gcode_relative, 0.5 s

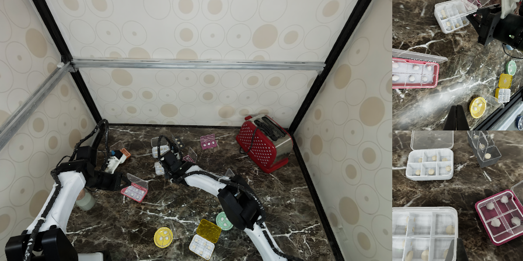R 430 100 59, 64 21 -74, 24 -97 -7, 2. L 278 260 172, 28 -56 -78, -26 -83 50, 2. Camera -89 -8 900, 67 0 -74, 2 -100 1

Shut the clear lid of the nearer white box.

T1 G91 G1 X-0.4 Y-0.7 Z-5.0 A0.2 B0.0 C0.0 S0.0
T2 G91 G1 X-1.6 Y0.0 Z-1.2 A0.1 B0.6 C-0.5 S1.5
